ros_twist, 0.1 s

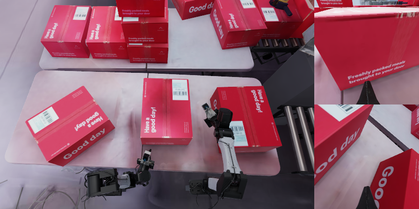R 415 -324 205, 76 13 -64, 45 -81 37, 0. L 202 33 103, 93 -32 -20, -33 -94 -1, 0. Camera -17 0 1248, 42 -1 -91, -1 -100 1

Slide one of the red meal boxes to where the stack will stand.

right_twist: {linear: {x: -0.041, y: 0.044, z: -0.060}, angular: {x: 0.28, y: 0.20, z: 0.48}}
right_gripper: {position: 0.000}
left_twist: {linear: {x: 0.011, y: 0.013, z: -0.006}, angular: {x: 0.05, y: 0.01, z: 0.06}}
left_gripper: {position: 0.000}
